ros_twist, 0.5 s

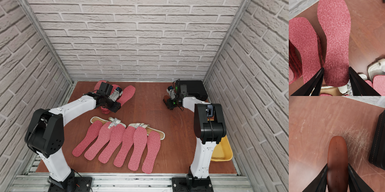R 503 -253 42, 54 23 -81, 37 -93 -2, 43. L 434 129 100, 45 -23 -86, -55 -83 -7, 56. Camera -52 -57 802, 63 -1 -78, 0 -100 1

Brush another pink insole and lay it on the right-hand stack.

right_twist: {linear: {x: 0.000, y: -0.001, z: -0.001}, angular: {x: 0.00, y: 0.00, z: 0.01}}
right_gripper: {position: 0.028}
left_twist: {linear: {x: 0.009, y: 0.092, z: -0.018}, angular: {x: 0.01, y: 0.04, z: 0.33}}
left_gripper: {position: 0.045}
